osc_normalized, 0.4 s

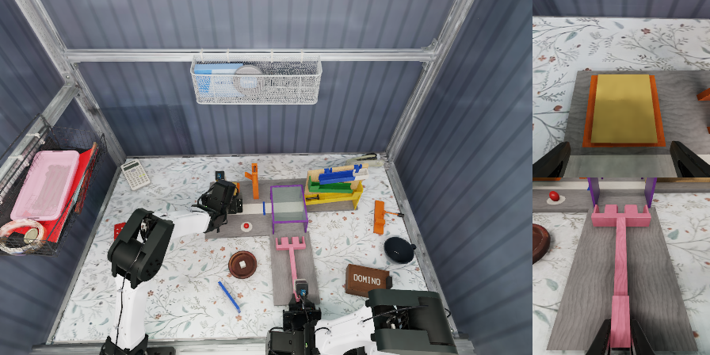R 150 -133 36, 85 3 -53, 3 -100 -1, 14. L 501 105 51, 76 3 -65, 3 -100 -1, 88. Camera -113 -45 925, 63 0 -78, -2 -100 -1

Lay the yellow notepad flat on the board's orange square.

[0.002, 0.003, 0.006, 0.001, -0.007, 0.000, -0.12, 0.000, 0.000, 0.000, 0.000, 0.000, 0.000, -0.99]
